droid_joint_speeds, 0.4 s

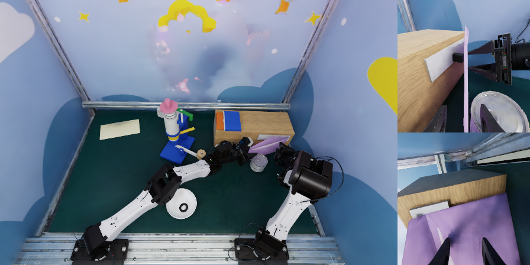R joints -30 115 40 57 -28 89, 437 -478 77, 96 -4 -27, -26 15 -95, 39. L joints -54 169 139 24 16 1, 409 -333 85, 34 -94 -9, -94 -34 0, 41. Camera -131 -47 880, 63 -2 -77, -1 -100 2

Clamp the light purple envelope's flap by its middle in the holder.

[-0.04, -0.07, -0.07, 0.00, -0.03, -0.02, 0.58, 0.00, 0.00, -0.01, 0.03, 0.00, 0.00, 1.00]
